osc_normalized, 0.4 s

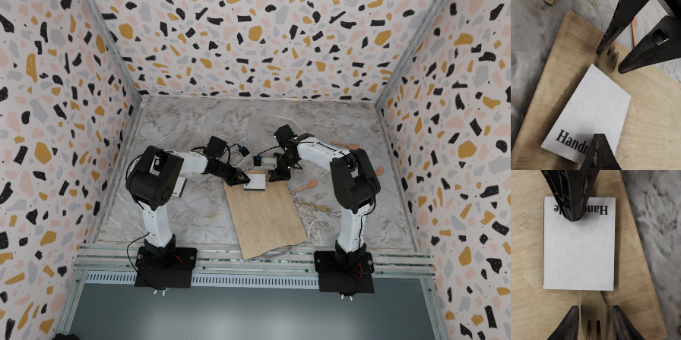R 315 -56 37, -3 41 -91, 100 3 -2, 32. L 293 39 40, -2 -79 -61, -74 -40 54, 0. Camera -190 14 960, 50 -1 -87, 2 -100 2

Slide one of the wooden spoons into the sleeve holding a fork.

[0.001, -0.091, 0.231, 0.002, -0.001, 0.078, 0.29, 0.002, 0.001, 0.000, 0.000, 0.000, 0.000, 0.99]
